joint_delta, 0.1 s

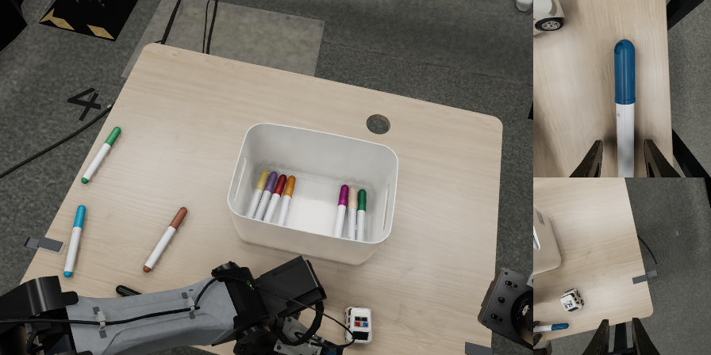R joints -14 72 79 -76 -1 -2, 255 -289 234, 36 -8 -93, -20 -98 1, 22. L joints -50 95 51 -35 10 46, 172 -24 18, -1 -25 -97, -99 13 -2, 39. Camera 61 -35 807, 44 12 -89, 27 -96 0

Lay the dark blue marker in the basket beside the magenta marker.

R500500500500500500499 L498508495505498489501
